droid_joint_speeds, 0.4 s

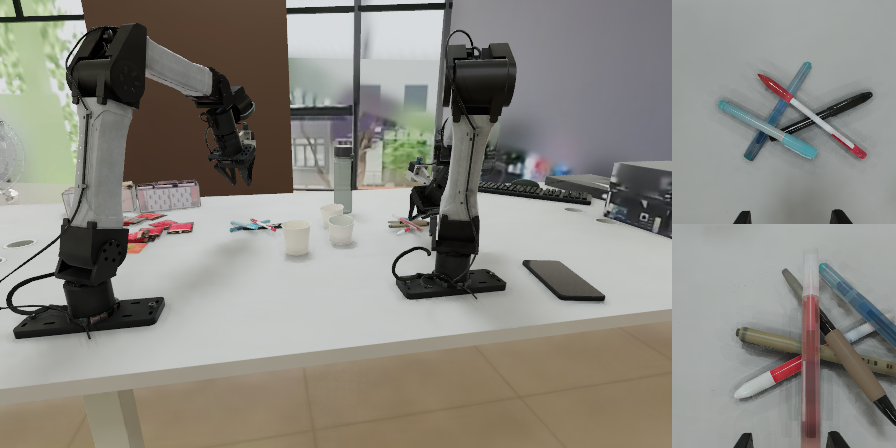R joints -24 67 28 -17 -25 -30, 277 -357 59, 63 18 -76, 24 -97 -4, 38. L joints -30 107 94 -53 -2 -6, 392 92 146, 37 -16 -91, -40 -92 0, 40. Camera -580 22 329, 94 -18 -31, -18 -98 0

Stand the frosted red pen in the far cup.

[0.07, 0.26, -0.08, 0.37, 0.05, 0.07, 0.61, -0.10, 0.28, 0.31, -0.18, -0.17, -0.55, 0.58]
